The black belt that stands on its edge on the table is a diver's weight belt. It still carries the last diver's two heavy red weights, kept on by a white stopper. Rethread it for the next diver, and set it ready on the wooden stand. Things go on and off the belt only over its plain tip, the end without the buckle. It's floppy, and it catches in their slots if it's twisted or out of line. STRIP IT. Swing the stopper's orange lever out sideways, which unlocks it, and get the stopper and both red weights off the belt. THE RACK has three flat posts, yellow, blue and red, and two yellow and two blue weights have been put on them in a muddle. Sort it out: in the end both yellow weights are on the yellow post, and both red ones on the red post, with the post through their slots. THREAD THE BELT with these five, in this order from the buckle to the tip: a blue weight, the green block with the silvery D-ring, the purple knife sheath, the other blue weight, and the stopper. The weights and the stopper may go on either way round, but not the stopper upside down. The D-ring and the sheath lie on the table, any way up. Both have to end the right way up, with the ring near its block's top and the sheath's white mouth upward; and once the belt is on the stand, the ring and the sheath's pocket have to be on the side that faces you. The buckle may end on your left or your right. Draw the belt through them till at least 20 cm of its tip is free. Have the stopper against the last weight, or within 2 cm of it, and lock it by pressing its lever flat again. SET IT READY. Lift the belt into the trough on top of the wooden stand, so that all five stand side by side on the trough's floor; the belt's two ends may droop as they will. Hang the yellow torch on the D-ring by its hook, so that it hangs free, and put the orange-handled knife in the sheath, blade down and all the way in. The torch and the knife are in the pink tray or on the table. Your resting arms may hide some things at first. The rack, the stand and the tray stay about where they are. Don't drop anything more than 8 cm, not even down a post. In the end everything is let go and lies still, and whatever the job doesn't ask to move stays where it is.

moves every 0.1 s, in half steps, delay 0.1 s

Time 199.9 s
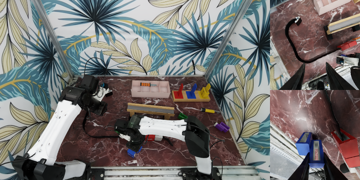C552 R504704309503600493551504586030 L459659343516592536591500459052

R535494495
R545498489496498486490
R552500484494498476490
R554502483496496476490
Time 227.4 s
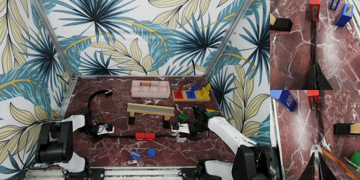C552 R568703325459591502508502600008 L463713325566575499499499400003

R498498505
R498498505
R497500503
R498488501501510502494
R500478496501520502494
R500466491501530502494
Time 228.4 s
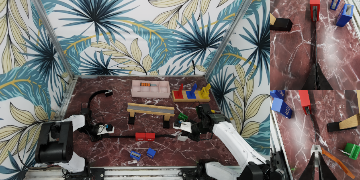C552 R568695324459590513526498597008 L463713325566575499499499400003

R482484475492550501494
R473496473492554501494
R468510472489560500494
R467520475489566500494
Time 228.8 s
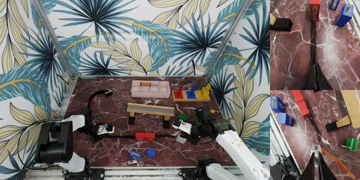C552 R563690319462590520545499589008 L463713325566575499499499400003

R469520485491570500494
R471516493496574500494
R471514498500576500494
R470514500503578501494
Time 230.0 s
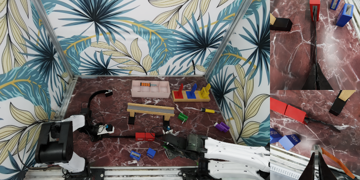C552 R548698307488593533594500535008 L463713325566575499499499400003

R482516514511530506494
R486514513511524506494
R490514513511518504494
R495516513512514501494
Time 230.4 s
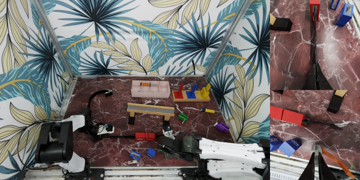C552 R546700307490593536597502523008 L463713325566575499499499400003

R499522513511510500494
R502526510511508500494
R505524511510506498494
R502518510510506498494
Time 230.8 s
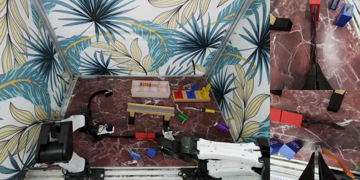C552 R545702307490593537598503519008 L463713325566575499499499400003

R501512513510504498494
R503510512510504498494
R505508511508504499494
R507510510509502496494
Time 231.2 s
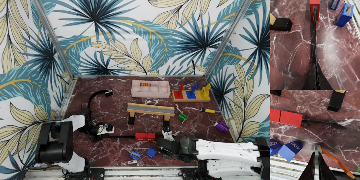C552 R544703307490592537598503519008 L463713325566575499499499400003

R507510510509502496494
R508508508507502497494
R509508505
R508508503
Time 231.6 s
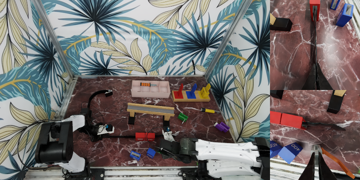C552 R544703309490591541598503518008 L463713325566575499499499400003

R509508500
R508508499
R508508499
R508508499
R508508499
R508508499
R508508499
R508508499
R508508499498500496531
R508508499498500496531
R507506497498500496522
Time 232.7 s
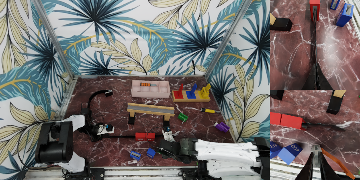C552 R545703309490591541598502518026 L463713325566575499499499400003

R503500497
R497494499
R497494499
R497480493
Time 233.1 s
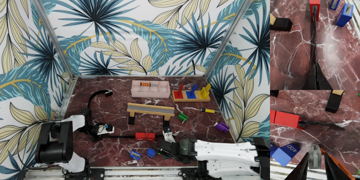C552 R546705308492591541598500518037 L463713325566575499499499400003

R498466486
R498452481
R498444481
R504438479
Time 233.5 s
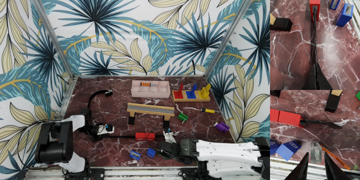C552 R546700306492591540598501518037 L463713325566575499499499400003

R507434477
R500450489498488495515
R493466503493476490515
R486488517490462483508
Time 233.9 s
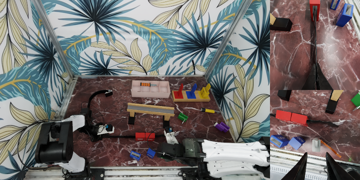C552 R545692304491591539598501521051 L463713325566575499499499400003

R476500519485452480500
R467504519483444481500
R457504517482440484500
R451502517482438488500
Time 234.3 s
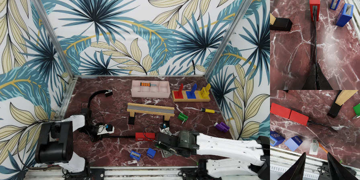C552 R544693308497595532593491537052 L463713325566575499499499400003

R450502520481438491500
R451502522481438491500
R451502522481438491500
R450502520483436490500
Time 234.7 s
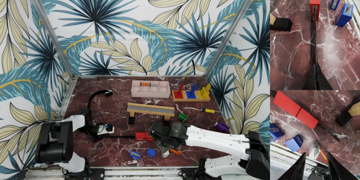C552 R539695313499598520578488562052 L463713325566575499499499400003

R454502520482438488500
R458502519482438488500
R462504519479440487500
R466506517478440486500
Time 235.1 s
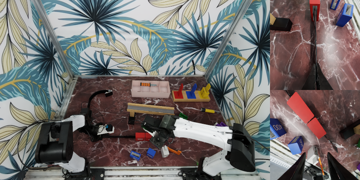C552 R533696317502599514560488579052 L463713325566575499499499400003

R468506516478440486500
R470506516478440486500
R473506514478444486500
R482504508482456488500
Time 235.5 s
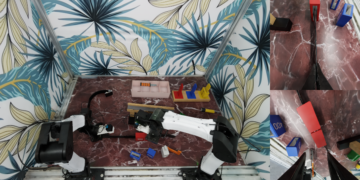C552 R527698322509599507534490594052 L463713325566575499499499400003

R486504504483462490500
R489502500483466490500
R486502504485468491500
R486504504485472491500
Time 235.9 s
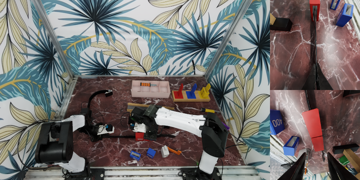C552 R525698325513599504518494598052 L463713325566575499499499400003

R490504502485472491500
R490504502485474491500
R492502501485474491500
R495502498489482494500
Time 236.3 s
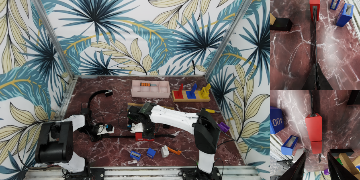C552 R522699326517599502507497600052 L463713325566575499499499400003

R500500496489488496500
R503500492490492498500
R501500493493494499500
R499500494493496499500
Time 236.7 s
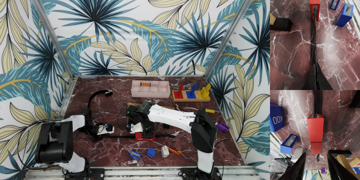C552 R523699326518598501503498600052 L463713325566575499499499400003

R499500494493496499500
R499500494494496501500
R500502496
R500502496
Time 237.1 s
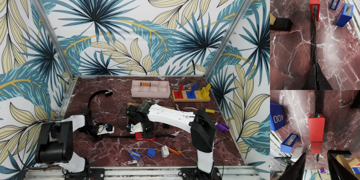C552 R523699326519598500501500600052 L463713325566575499499499400003

R500502496
hold
hold
hold
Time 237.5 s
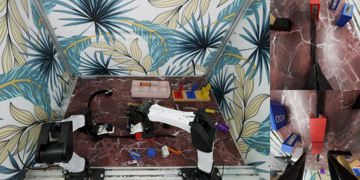C552 R522699326518598499501501600052 L463713325566575499499499400003

hold
R506524499502504499500
R511548500503508501500
R511566500503508503500
R505566507504508505500
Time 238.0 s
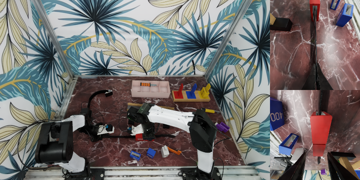C552 R526705324521598497502503600052 L463713325566575499499499400003

R492542512506506508500
R486522513506506508500
R487510510505504507500
R492506506504504505500
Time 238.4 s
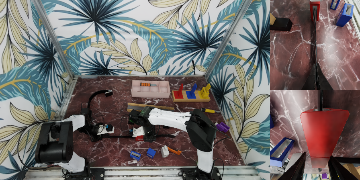C552 R525709325518598498503502600052 L463713325566575499499499400003

R495506504
R496506502
R498504501503504501460
R498502501503502501460
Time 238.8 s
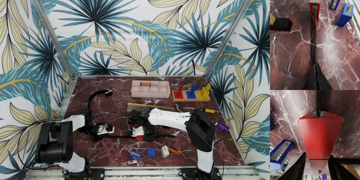C552 R525710325517598499503501600043 L463713325566575499499499400003

R501500502502502499467
R499500498500500500472
R499500498500500500472
R499500498500500500472
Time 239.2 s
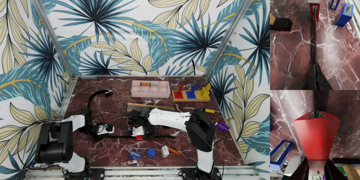C552 R525710326517599499505500600030 L463713325566575499499499400003

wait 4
R516496502
R532492503
R548490501
R564492500501498497490
R571492502
R569492502501494497490
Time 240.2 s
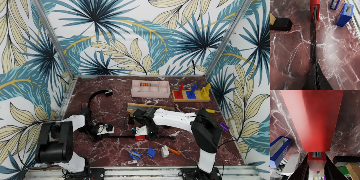C552 R532710325516599499507500600030 L463713325566575499499499400003

R568490505501494497490
R566490506502494499490
R566490506502494499490
R566490506501492497490
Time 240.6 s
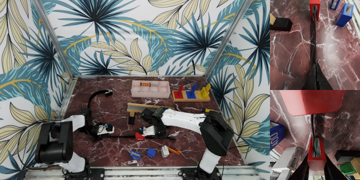C552 R542710325515599498508500600030 L463713325566575499499499400003

R565490504501492497490
R565490504501492497490
R567490503503492497490
R567490503503492497490
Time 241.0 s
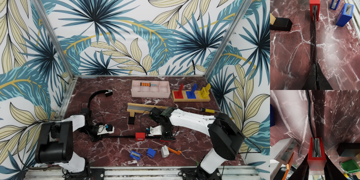C552 R549710326515599498509501600030 L463713325566575499499499400003

R500500500500500500490
R500500500
R483500501
R486500502
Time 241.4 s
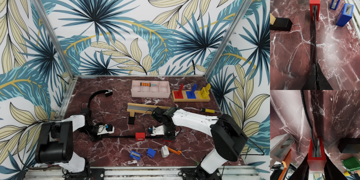C552 R552710326517599498510500599030 L463713325566575499499499400003

R488500503
R488500503
R488500503
R488500503
R488500503
R488500503
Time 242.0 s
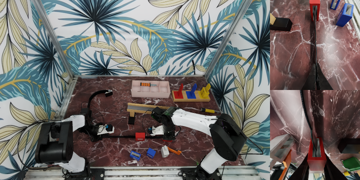C552 R552710326517598498510501599030 L463713325566575499499499400003

R490500502
R492500501
R494500501
R496500500
R496488502502500504490
R497478503503500503490
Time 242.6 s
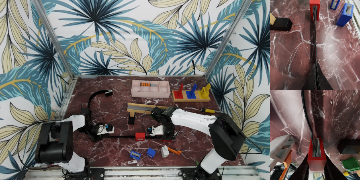C552 R551710326517598498510501600030 L463713325566575499499499400003

R511478504
R526478504
R537478505
R545478504
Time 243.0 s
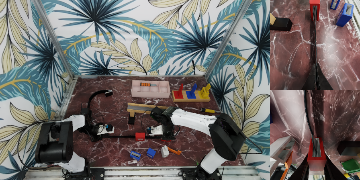C552 R550710326514599497509502600030 L463713325566575499499499400003

R556480504507498497490
R562480501507498495490
R565482500506498493490
R566482501505498491490
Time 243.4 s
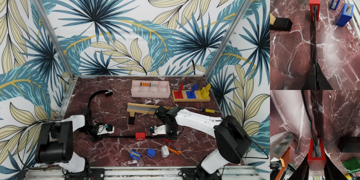C552 R555710326512599497510501599030 L463713325566575499499499400003

R570482500505498491490
R572482501505498491490
R576484499505496491490
R578484498505496491490
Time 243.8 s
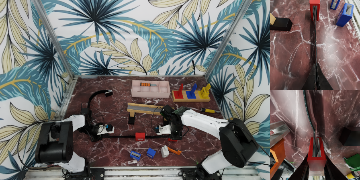C552 R561710326512599497511502599030 L463713325566575499499499400003

R575480497507496490490
R570478495506496489490
R559478496504494489490
R547456497504494489490
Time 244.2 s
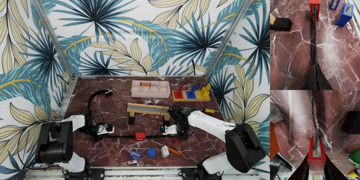C552 R569710326511599497511502599030 L463713325566575499499499400003

R540436496504496489490
R533438496504498489490
R530448500507498490490
R529462500507500490490
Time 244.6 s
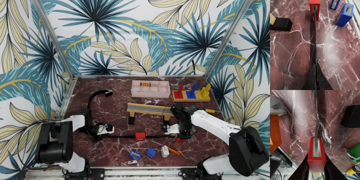C552 R571705326511599497509502600030 L463714325565576499499499400003

R530470498505500491490
R528470499507500490490
R526470499507500490490
R522474501505500491490
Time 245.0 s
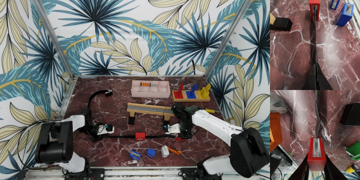C552 R572704326512599498509501600030 L463714325565576499499499400003

R516484502503500492490
R510494502
R504498500
hold
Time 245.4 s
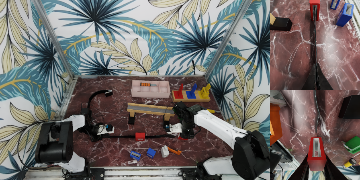C552 R574702326515599499509499600030 L463714325565576499499499400003

hold
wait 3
R499468503503500503490
R499436503505500502490
R501394502508500503490
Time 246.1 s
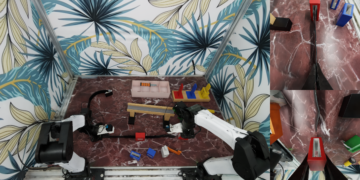C552 R574698326515599501509498600030 L463714325565576499499499400003

R503370497508500503490
R509368496507506506490
R512374497508510508490
R514412511511518515490
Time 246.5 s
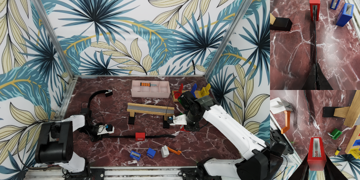C552 R574675330510599511511488599030 L463714325565576499499499400003

R511446526514524522490
R506472539519526529490
R497478554525526533490
R489472570535526539490
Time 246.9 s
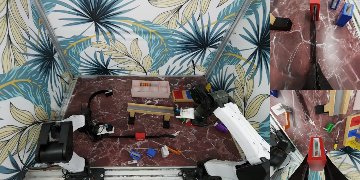C552 R578668331506599515523484596030 L463714325565576499499499400003

R484466583540528541490
R483462591544530544490
R480462594545528543490
R479458597548528544490
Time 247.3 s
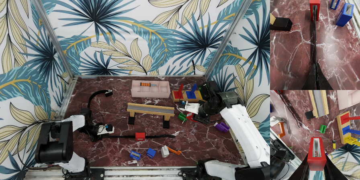C552 R580665339494596529542476587030 L463714325565576499499499400003

R478456599549528546490
R481456600549530546490
R482456604551530547490
R482450608553530546490
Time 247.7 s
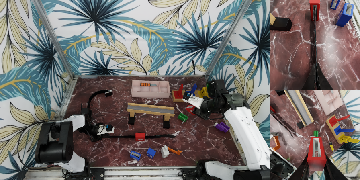C552 R581662347487589543559472575030 L463714325565576499499499400003

R483442610556528547490
R485432614560528546490
R485426616562528547490
R487420615564530546490
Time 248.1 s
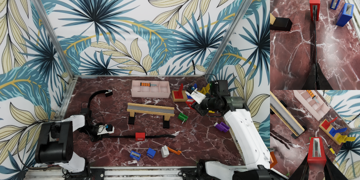C552 R582661355483581557575473560030 L463714325565576499499499400003

R487412615567530547490
R490404616570530546490
R492396615572530545490
R496388615576530543490
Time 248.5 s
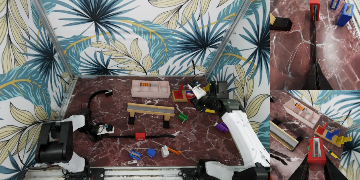C552 R582660363483571568587478545030 L463714325565576499499499400003

R498384615578530542490
R500380614578532542490
R498388595569522533490
R497386593569522533490
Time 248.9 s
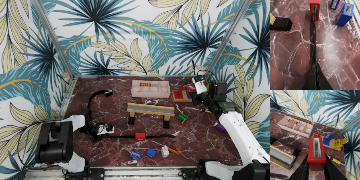C552 R583656374488556582596486524030 L463714325565576499499499400003

R500388594570524535490
R500386600573528538490
R500420590572526534490
R499448577569522528490
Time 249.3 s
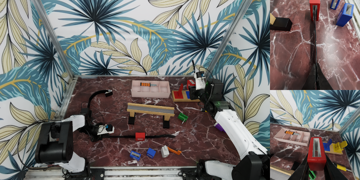C552 R584656383493545589599495510030 L463714325565576499499499400003

R500458559565516524490
R498466549560510517490
R495454544559506515490
R494442540560502513490
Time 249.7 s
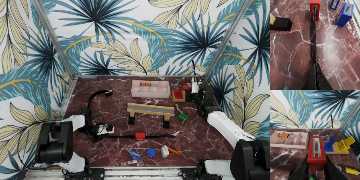C552 R584670385498543590600499503030 L463714325565576499499499400003

R491432539559500511490
R490418537559500509490
R492416536557500510490
R491414534557500510490
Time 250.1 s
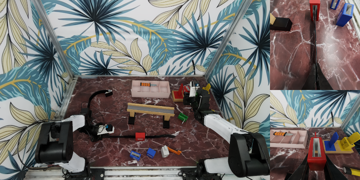C552 R584676386499541591600499502030 L463714325565576499499499400003

R490418533554498509490
R491422530552498508490
R491420528550498509490
R491418528550498509490
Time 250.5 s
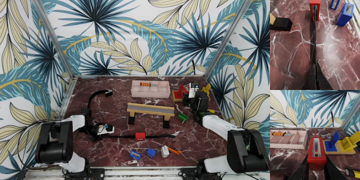C552 R584679387499539592600499502030 L463714325565576499499499400003

R491418528550498509490
R491420528550498509490
R492416526548498509490
R492412526548498509490
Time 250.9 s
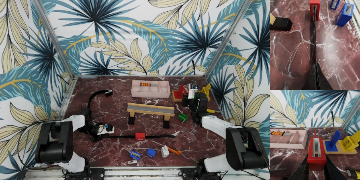C552 R584681387499538592600499502030 L463714325565576499499499400003

R492406526548498509490
R492404526550498509490
R492406526547498508490
R492408526547498508490
